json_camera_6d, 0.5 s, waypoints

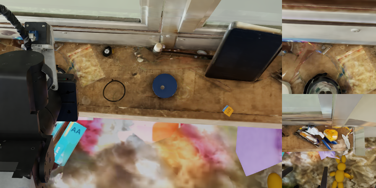R 378 39 409, 2 -36 93, 100 8 1, 93. L -141 -28 691, 0 -45 90, 100 1 0, 4. Camera 726, 1 -11 -99
{"right": {"position": [0.378, 0.039, 0.409], "rotation": [0.074, -0.930, -0.360, 0.997, 0.076, 0.008], "gripper": 0.093}, "left": {"position": [-0.141, -0.028, 0.691], "rotation": [0.014, -0.895, -0.445, 1.000, 0.014, 0.002], "gripper": 0.004}}

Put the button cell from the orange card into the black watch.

{"right": {"position": [0.378, 0.039, 0.409], "rotation": [0.074, -0.930, -0.360, 0.997, 0.076, 0.008], "gripper": 0.093}, "left": {"position": [-0.144, -0.022, 0.704], "rotation": [0.008, -0.903, -0.429, 1.000, 0.006, 0.006], "gripper": 0.000}}
